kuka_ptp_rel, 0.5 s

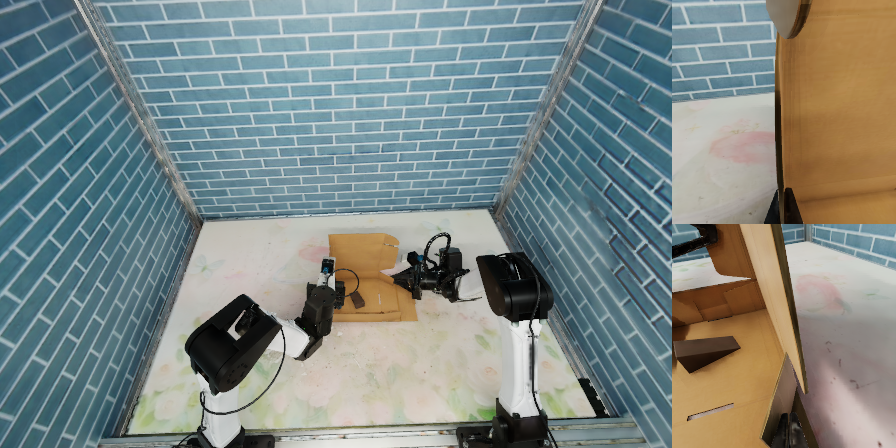R joints 4 129 59 32 -65 -32, 434 -123 26, 27 93 -26, 95 -30 -6, 0. L joints -41 109 40 56 -33 -4, 407 69 112, 97 -14 -19, -14 -99 -1, 2. Camera -115 43 857, 69 0 -72, -3 -100 -3

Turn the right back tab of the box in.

R: PTP_REL {A1 1.87, A2 -0.22, A3 -1.97, A4 3.70, A5 1.49, A6 2.39}
L: PTP_REL {A1 0.01, A2 0.01, A3 -0.03, A4 0.05, A5 0.01, A6 0.01}
L: GRIP(0.0)
